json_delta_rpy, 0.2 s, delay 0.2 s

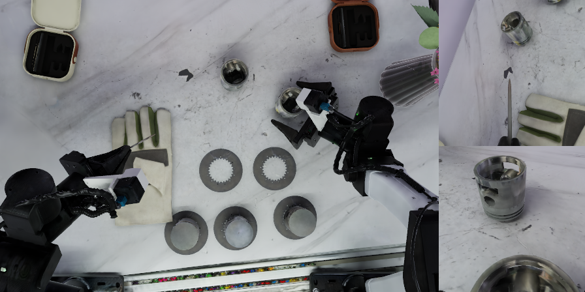R 403 -156 42, 51 76 -41, 83 -56 -2, 93. L 296 164 193, 62 -56 -55, -78 -33 -53, 2. Camera 274 12 865, 5 -2 -100, -1 -100 2

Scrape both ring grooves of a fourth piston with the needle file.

{"right": {"position": {"x": -0.6, "y": 0.4, "z": 0.2}, "rotation": {"roll": 0.2, "pitch": 0.0, "yaw": 0.2}, "grip": 0.95}, "left": {"grip": 0.00}}
